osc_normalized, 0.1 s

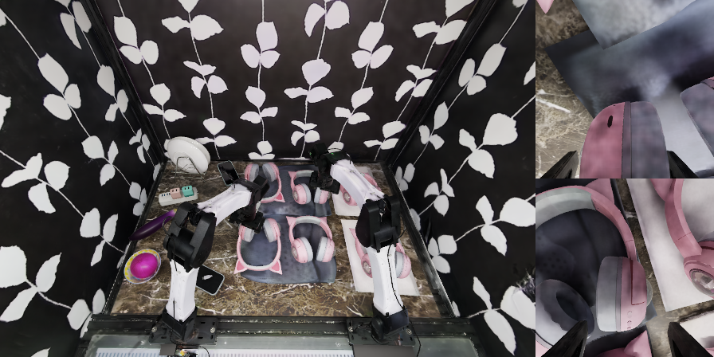R 491 -186 112, 29 -17 -94, -33 -94 7, 69. L 335 127 64, 1 7 -100, -35 -93 -7, 78. Camera -109 58 897, 64 -1 -77, 0 -100 2

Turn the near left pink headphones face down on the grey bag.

[0.000, 0.000, 0.000, 0.000, -0.003, -0.002, -0.50, 0.000, 0.002, -0.019, 0.000, 0.000, 0.000, -0.72]
